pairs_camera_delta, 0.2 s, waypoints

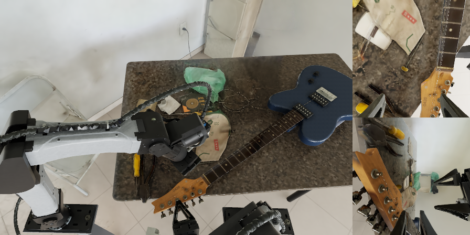R 8 261 606, -23 -65 72, -3 -73 -68, 20. L 30 121 643, 31 34 89, 62 63 -46, 74. Camera 737, 0 -59 -81

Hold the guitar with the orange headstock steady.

R: position x=+0 y=+23 z=+2 rotation rx=+4.2 ry=+0.9 rz=-5.3 grip=-1 | L: position x=+19 y=+13 z=-3 rotation rx=+1.0 ry=+0.5 rz=+0.1 grip=-1
